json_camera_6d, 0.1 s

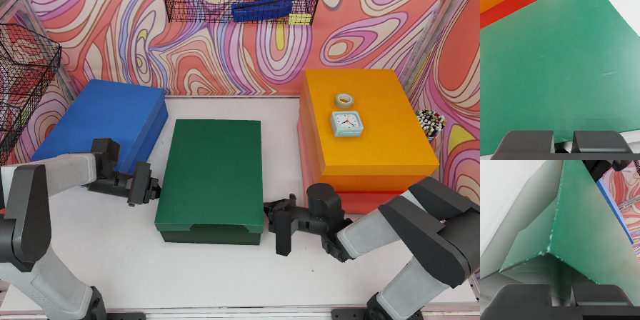R 65 119 815, -86 -8 51, -4 -97 -22, 0. L -203 96 824, 81 26 52, -13 96 -27, 0. Camera 768, 1 -60 -80
{"right": {"position": [0.065, 0.119, 0.815], "rotation": [-0.514, 0.213, -0.831, -0.042, -0.974, -0.224], "gripper": 0.000}, "left": {"position": [-0.203, 0.096, 0.824], "rotation": [0.568, -0.148, -0.810, -0.129, 0.955, -0.265], "gripper": 0.000}}

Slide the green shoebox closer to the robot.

{"right": {"position": [0.056, 0.150, 0.777], "rotation": [-0.382, 0.205, -0.901, -0.145, -0.976, -0.161], "gripper": 0.000}, "left": {"position": [-0.176, 0.127, 0.787], "rotation": [0.468, -0.234, -0.852, -0.121, 0.938, -0.324], "gripper": 0.000}}
